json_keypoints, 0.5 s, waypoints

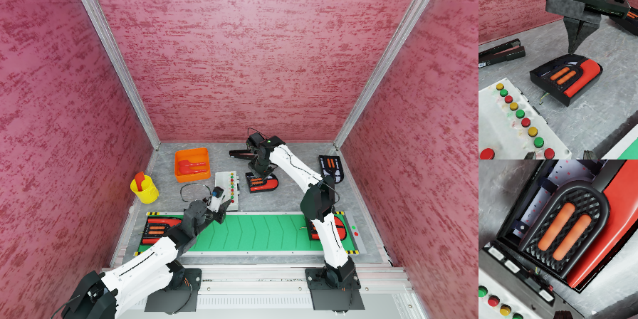R 405 -30 138, 14 10 -98, -69 -70 -17, 0. L 258 111 180, 76 -57 -32, -60 -80 1, 31. Camera -120 67 892, 64 -1 -77, -1 -100 1
{"right": {"points": [388.2, -42.0, 255.8, 412.1, -22.7, 139.4, 398.3, -36.8, 135.9]}, "left": {"points": [166.9, 178.8, 217.6, 243.2, 90.5, 179.9, 273.3, 131.1, 179.5]}}

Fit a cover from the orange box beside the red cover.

{"right": {"points": [388.3, -41.8, 255.8, 412.1, -22.7, 139.3, 398.3, -36.8, 135.9]}, "left": {"points": [210.0, 204.1, 229.1, 293.4, 131.5, 176.1, 317.1, 176.3, 176.2]}}
